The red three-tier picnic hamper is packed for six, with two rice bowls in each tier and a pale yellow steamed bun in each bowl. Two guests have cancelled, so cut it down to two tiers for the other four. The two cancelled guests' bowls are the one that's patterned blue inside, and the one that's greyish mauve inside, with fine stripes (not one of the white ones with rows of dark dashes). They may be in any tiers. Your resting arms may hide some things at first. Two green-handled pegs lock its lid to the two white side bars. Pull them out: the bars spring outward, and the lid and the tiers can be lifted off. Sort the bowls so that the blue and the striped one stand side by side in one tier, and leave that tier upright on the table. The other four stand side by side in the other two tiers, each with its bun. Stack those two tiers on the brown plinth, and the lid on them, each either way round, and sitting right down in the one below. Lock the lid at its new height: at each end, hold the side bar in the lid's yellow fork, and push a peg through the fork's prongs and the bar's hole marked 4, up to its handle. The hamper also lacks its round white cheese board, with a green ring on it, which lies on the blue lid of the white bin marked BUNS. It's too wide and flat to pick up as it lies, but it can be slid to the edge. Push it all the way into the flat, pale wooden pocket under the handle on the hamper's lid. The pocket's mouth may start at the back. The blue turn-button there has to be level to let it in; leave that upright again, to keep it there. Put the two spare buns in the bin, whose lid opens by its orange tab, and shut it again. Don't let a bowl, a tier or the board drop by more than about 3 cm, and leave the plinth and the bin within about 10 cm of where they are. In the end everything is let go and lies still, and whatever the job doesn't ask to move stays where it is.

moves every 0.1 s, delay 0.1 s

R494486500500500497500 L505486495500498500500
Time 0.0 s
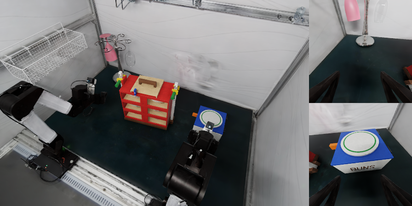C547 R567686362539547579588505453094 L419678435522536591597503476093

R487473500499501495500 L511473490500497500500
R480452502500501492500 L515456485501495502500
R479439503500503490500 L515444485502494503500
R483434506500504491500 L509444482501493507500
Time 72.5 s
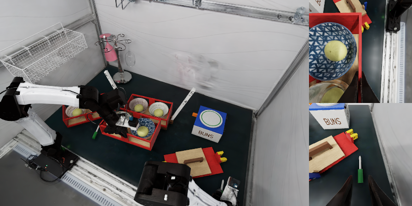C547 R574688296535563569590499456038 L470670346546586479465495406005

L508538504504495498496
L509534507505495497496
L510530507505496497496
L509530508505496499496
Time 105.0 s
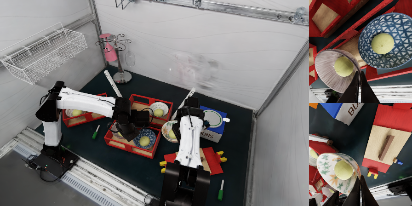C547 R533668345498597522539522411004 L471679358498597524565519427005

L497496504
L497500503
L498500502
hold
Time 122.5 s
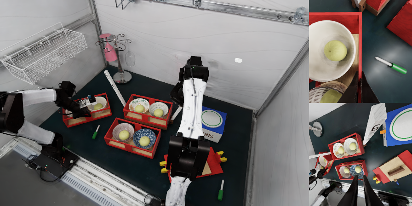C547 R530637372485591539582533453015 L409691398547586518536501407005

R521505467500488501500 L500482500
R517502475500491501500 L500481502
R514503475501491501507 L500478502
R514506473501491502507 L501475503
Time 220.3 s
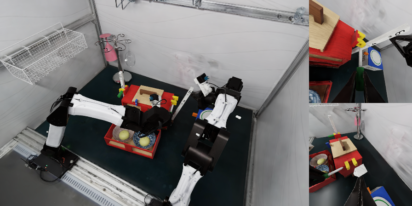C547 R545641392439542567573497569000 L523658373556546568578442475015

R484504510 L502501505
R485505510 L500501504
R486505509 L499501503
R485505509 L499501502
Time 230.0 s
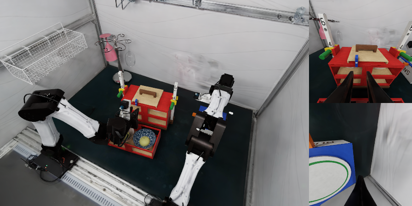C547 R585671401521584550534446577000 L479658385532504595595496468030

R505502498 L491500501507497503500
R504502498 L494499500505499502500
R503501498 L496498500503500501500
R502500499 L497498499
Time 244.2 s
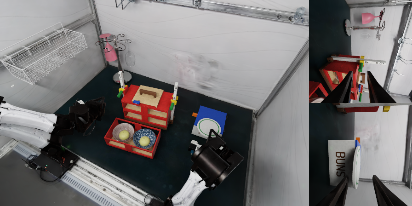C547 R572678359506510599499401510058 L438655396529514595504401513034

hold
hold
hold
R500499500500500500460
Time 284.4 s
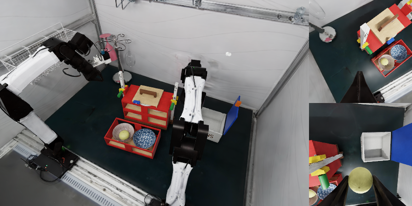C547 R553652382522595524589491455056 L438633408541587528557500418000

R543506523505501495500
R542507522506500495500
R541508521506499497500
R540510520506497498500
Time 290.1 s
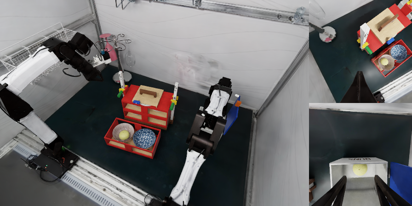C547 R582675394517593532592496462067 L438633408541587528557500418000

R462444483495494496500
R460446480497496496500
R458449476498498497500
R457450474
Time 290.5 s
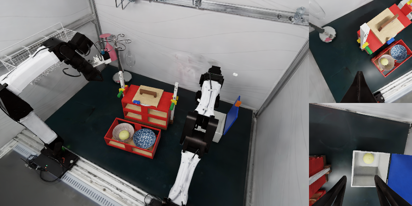C547 R569663392517594529595492470067 L438633408541587528557500418000

R455451477501499498500
R457457477
R473471479
R474477479499502500500
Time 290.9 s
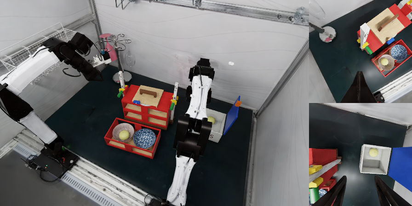C547 R554651389517593532596491474067 L438633408541587528557500418000

R470478479499501501500
R462474478
R469474481
R468475480502500501500
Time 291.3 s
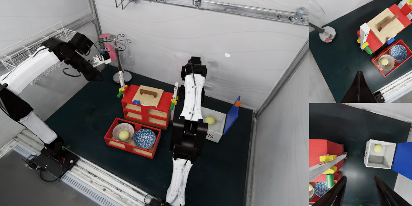C547 R544648386515594530597492476067 L438633408541587528557500418000

R468479480502500501500
R462480479501500502500
R469481484
R468484485501499502500
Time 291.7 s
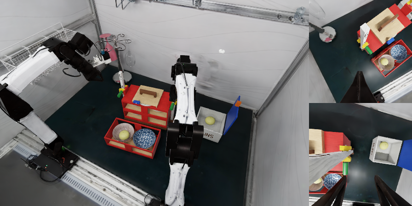C547 R531645383512594531598495480067 L438633408541587528557500418000

R467487484500499502500
R461488483500498503500
R468488485
R468490486500498503500
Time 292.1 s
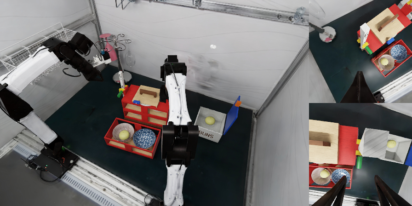C547 R521645381508595530599496484067 L438633408541587528557500418000

R467493486499498503500
R461495486498497504500
R468495487498497503500
R468499488497497503500
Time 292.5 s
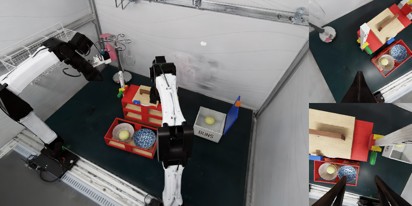C547 R509645380504596529599499490067 L438633408541587528557500418000

R468503489497497503500
R462507489495496503500
R469507491496496502500
R469512491494496502500
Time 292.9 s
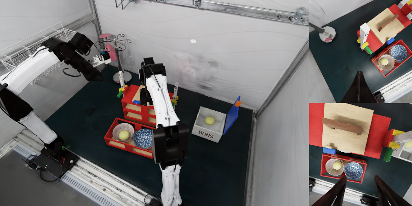C547 R497647378500596527600501496067 L438633408541587528557500418000

R469514491494496502500
R464517490493495502500
R471513491494496501500
R471515491494496501500
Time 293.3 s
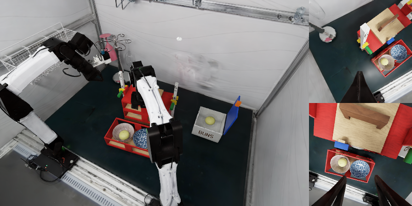C547 R487652376497598521600502503067 L438633408541587528557500418000

R471517490495496501500
R465519489494495501500
R472515491496496501500
R472518493497496500500
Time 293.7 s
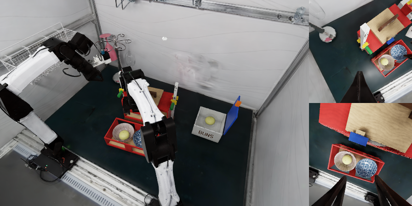C547 R478658373496599516600503509067 L438633408541587528557500418000

R473521493497497500500
R470525493497497499500
R475521494498497499500
R480521495
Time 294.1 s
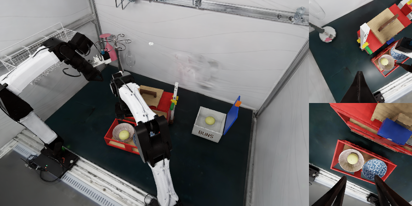C547 R469666371496599512599502515067 L438633408541587528557500418000

R486518497502500500500
R488517498
R488512498504500499500
R489506500505501499500
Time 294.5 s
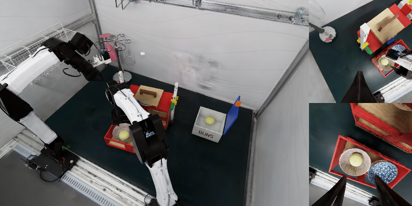C547 R466673369496599511599502516067 L438633408541587528557500418000

R492503501505501499500
R495502502504501499500
R497501501504502499500
R497501501504502499500
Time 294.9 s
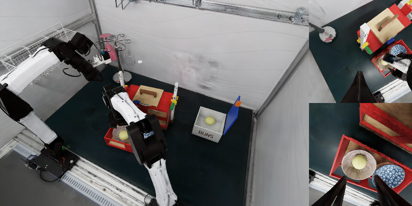C547 R463676369496599514599501516067 L438633408541587528557500418000

R497503499503501498500
R497501499503501499500
R499498500503501499500
R501496500503501499500
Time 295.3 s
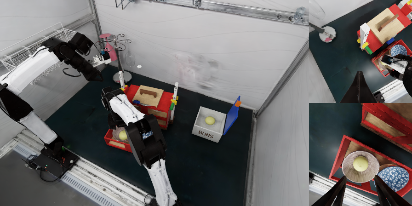C547 R462679369497599515599501517067 L438633408541587528557500418000

R502494500503501499500
R502493500
R502492499
R501492499
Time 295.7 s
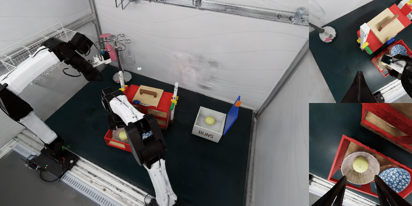C547 R462679369497599515599500516067 L438633408541587528557500418000

R501492499
R501493499
R501494500
R501497499
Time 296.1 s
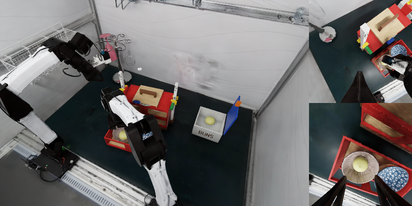C547 R462677369497598518599500516067 L438633408541587528557500418000

hold
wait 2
R501510499
R502520500499501500500
R501527501
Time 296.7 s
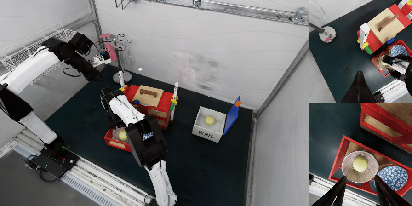C547 R463680368499599516599499516067 L438633408541587528557500418000

R498528505
R496528508
R495529509
R496526508
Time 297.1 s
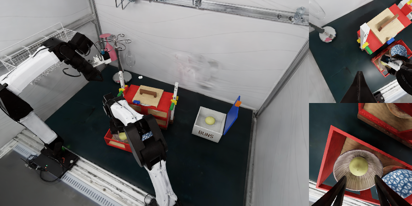C547 R463687367499599516599499515067 L438633408541587528557500418000

R496523508
R496522508
R497522507
R498520505
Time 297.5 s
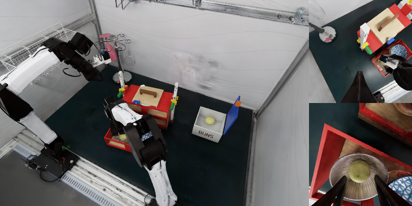C547 R463690368497598518599500515067 L438633408541587528557500418000

R499518504
R499516504
R499515503
R500515503498501499495
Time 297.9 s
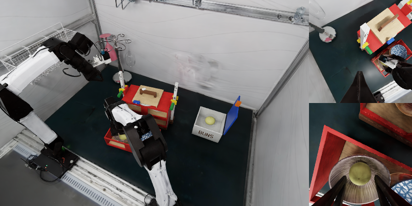C547 R462691368497598519599500515067 L438633408541587528557500418000

R500516502498501499495
R500513502498500499493
R499507502499500499493
R499501502500500500493
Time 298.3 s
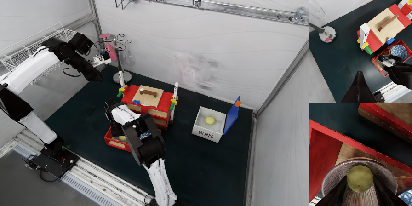C547 R462695368498599516599499515058 L438633408541587528557500418000

R499498502500500500493
R500497502501500500493
R499497502501500500495
R499498502500500500495
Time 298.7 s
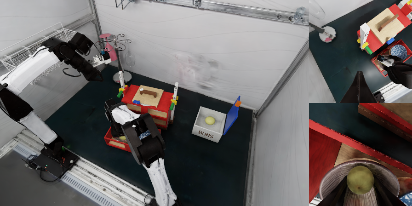C547 R462695368498599516599499515056 L438633408541587528557500418000

R499484501500500500506
R500471501
R501459499
R503454496
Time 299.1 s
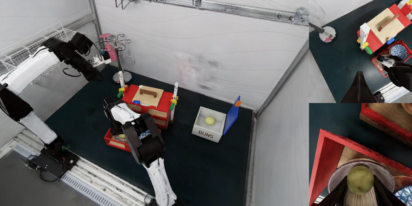C547 R461690371497598517599500515057 L438633408541587528557500418000

R507450493
R511446491498498500500
R522439492497497501500
R532433493495496502500
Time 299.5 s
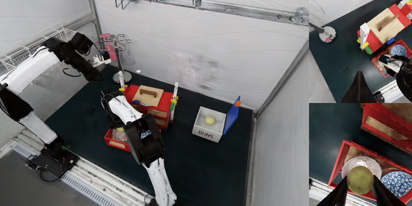C547 R463675372497599517599500515057 L438633408541587528557500418000

R545434495496497503500
R553439494498499503500
R552454489498500502500
R546462488499500502500
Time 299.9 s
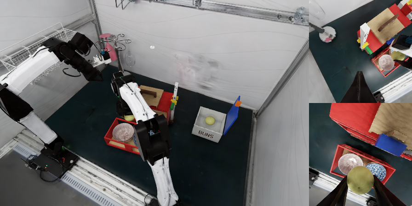C547 R478661376497599517599502511057 L438633408541587528557500418000

R539466490502499502500
R524473491502498503500
R523472492504499503500
R527471494505500503500
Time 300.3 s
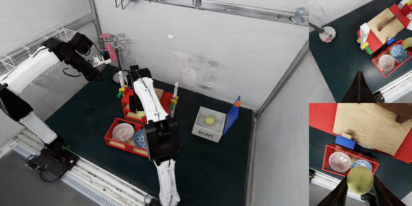C547 R489655376497599517600501507056 L438633408541587528557500418000

R534468495506501503500
R527472495506501502500
R527472494507500501500
R528472494507500501500
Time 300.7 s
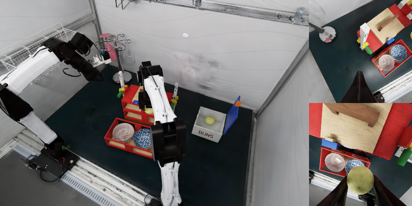C547 R500651377497598521600502502056 L438633408541587528557500418000

R535471495508501500500
R528476495506501501500
R528477495506501500500
R529477495506501499500
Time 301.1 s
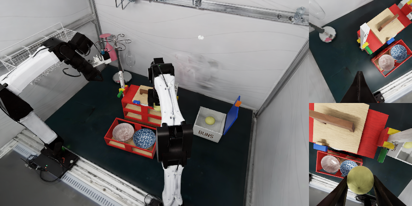C547 R511647377499597525600501498056 L438633408541587528557500418000

R536475495507502499500
R528475494507501499500
R529477495507502499500
R530480496506502498500
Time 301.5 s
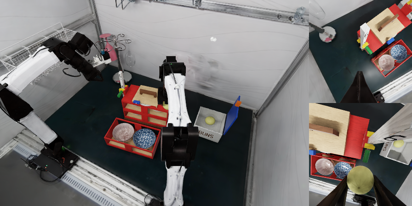C547 R522644378502596527600500492057 L438633408541587528557500418000

R537482498506503498500
R529483498505502498500
R529488499504502498500
R529494501502501499500
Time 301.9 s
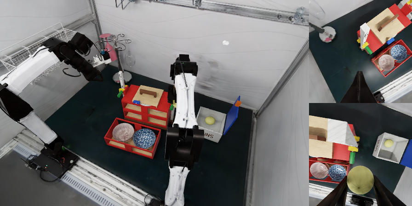C547 R533641378506595530599498486057 L438633408541587528557500418000

R536500503501503499500
R528502503
R526508503499502500500
R526511505499502501500
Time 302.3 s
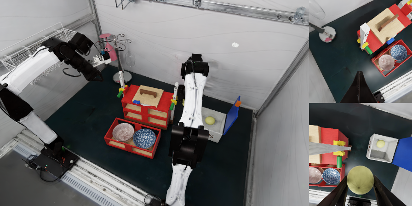C547 R544643378509595529598497480057 L438633408541587528557500418000

R533513508499503501500
R526509506
R525512506499502501500
R525514506499502502500
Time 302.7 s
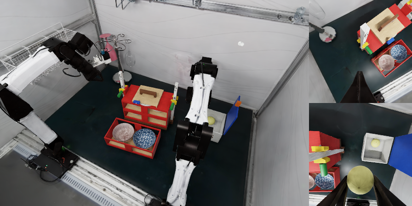C547 R555648380510596524596496474057 L438633408541587528557500418000

R530518508499503502500
R523515505499502502500
R522517505499502502500
R521518506500502502500
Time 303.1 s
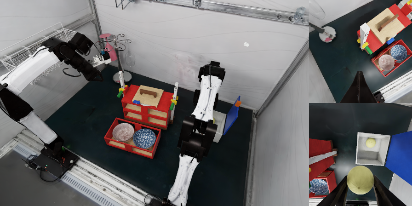C547 R563655380510598519595496468057 L438633408541587528557500418000

R523521508500503502500
R519518507501502502500
R516517506501502502500
R511514506502502502500
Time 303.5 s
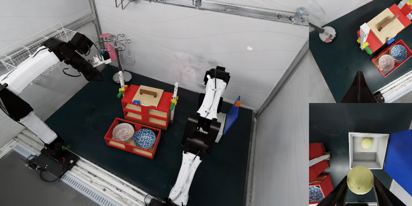C547 R571662381510598516593496464057 L438633408541587528557500418000

R509515506501501502500
R507518505500501503500
R506519503499501503500
R505515502500501503500
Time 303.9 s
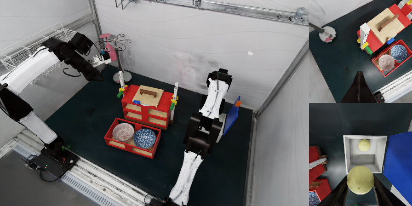C547 R574666382510598515592497462057 L438633408541587528557500418000

R502510502
R501509501
R500511501500501503500
R501513501499501503500
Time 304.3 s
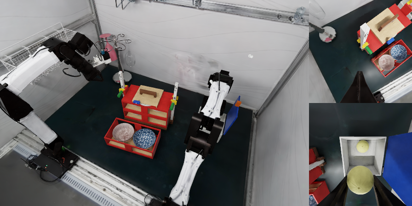C547 R575668382510598516592497461057 L438633408541587528557500418000

R501514501499501503500
R501511501500501503500
R500507501
R499505500
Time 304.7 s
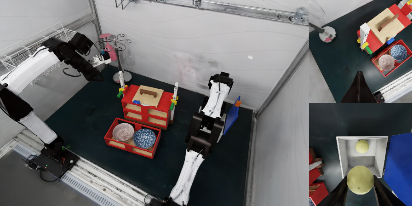C547 R576670382510598515592497460057 L438633408541587528557500418000

R498505500
R497505500
R497504500
R497503499
